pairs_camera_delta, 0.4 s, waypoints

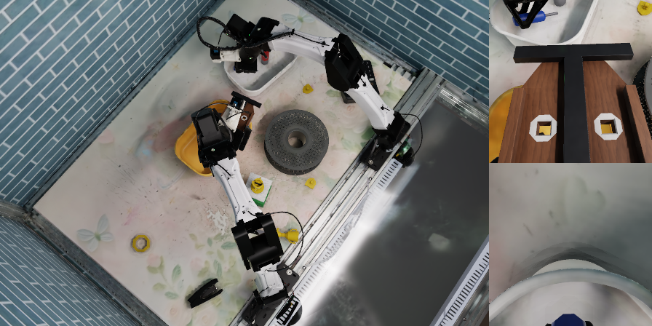R -19 -313 1505, -31 23 92, -1 -97 24, 17. L -31 -118 1335, 28 -45 85, 90 43 -7, 84. Camera 1417, 0 -27 -96

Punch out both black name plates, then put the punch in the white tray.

R: position x=+8 y=+16 z=+20 rotation rx=-1.7 ry=+3.0 rz=-2.6 grip=-17 | L: position x=+1 y=+1 z=-1 rotation rx=-0.1 ry=+0.4 rz=+0.1 grip=-41
